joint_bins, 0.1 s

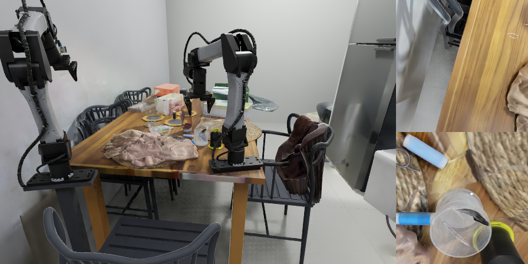R joints 22 87 74 -74 2 12, 256 -210 152, 7 -1 -100, 17 -98 2, 88. L joints 12 76 98 -85 6 10, 271 347 314, 46 -1 -89, 0 -100 2, 93. Camera -727 -57 451, 92 -14 -37, -15 -99 0

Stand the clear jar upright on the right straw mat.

128 127 127 128 128 127 243 128 128 128 128 128 128 255
